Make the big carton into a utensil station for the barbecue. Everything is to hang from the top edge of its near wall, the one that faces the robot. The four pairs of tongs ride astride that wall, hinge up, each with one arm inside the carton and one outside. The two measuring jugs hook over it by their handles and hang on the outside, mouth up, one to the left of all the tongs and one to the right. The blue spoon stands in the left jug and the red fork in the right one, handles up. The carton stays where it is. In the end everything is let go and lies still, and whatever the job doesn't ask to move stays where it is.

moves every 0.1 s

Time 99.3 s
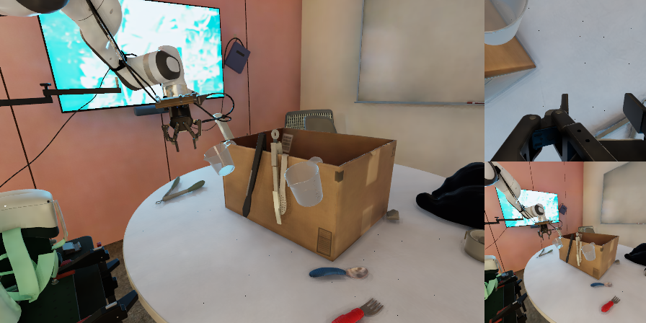C517 R445559479511598485401509488060e399454381

R462523504511509502500
R469518498507507501500
R468519498508507501500
R467520501509508501500
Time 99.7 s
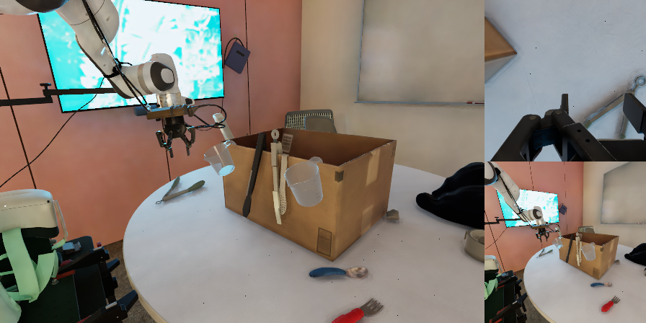C517 R437566484508600496400508498060e398453380

R463524504511509501500
R469518498507506500500
R468520499507507500500
R467522502509508500500
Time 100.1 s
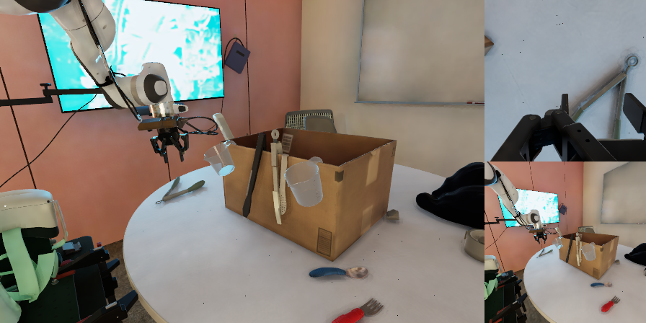C517 R429572488507600506401506508060e397453381

R465525505510509500500
R464531506511510500500
R465535508512511499500
R470534506511510499500
